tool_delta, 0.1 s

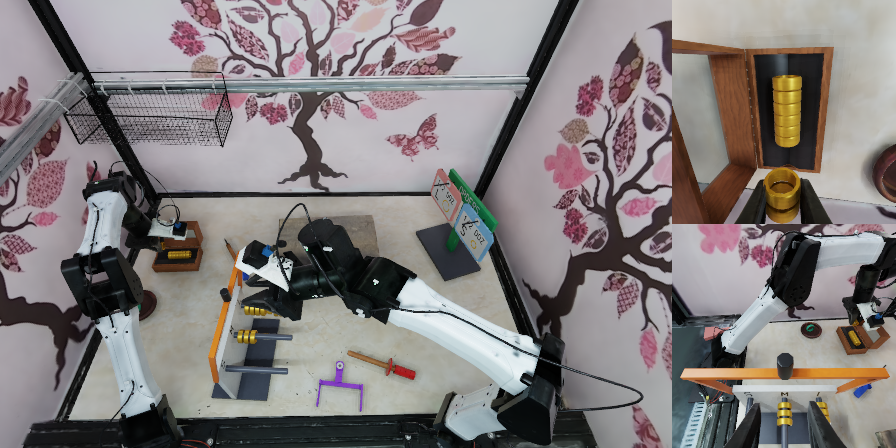R -147 547 299, -92 39 4, 5 0 100, 35. L -504 794 588, 8 99 12, 3 12 -99, 23. Camera 889, 0 77 64, 100 0 0

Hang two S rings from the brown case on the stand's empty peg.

R500500500500500500499 L501498496502501499495
